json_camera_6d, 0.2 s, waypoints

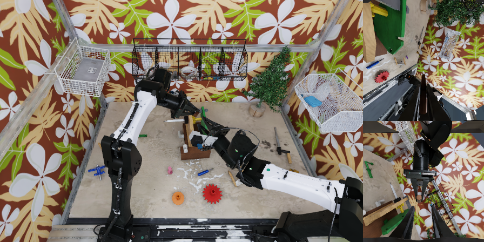R 79 7 701, -54 -68 50, 43 -73 -53, 33. L 58 -39 773, 88 31 35, 46 -75 -48, 10. Camera 874, 0 -64 -77
{"right": {"position": [0.079, 0.007, 0.701], "rotation": [-0.727, 0.071, -0.682, 0.428, -0.731, -0.531], "gripper": 0.033}, "left": {"position": [0.058, -0.039, 0.773], "rotation": [-0.111, -0.582, 0.806, 0.455, -0.751, -0.479], "gripper": 0.010}}

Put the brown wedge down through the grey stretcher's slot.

{"right": {"position": [0.079, 0.007, 0.702], "rotation": [-0.729, 0.070, -0.681, 0.426, -0.732, -0.532], "gripper": 0.034}, "left": {"position": [0.057, -0.045, 0.754], "rotation": [-0.096, -0.610, 0.787, 0.433, -0.737, -0.518], "gripper": 0.000}}
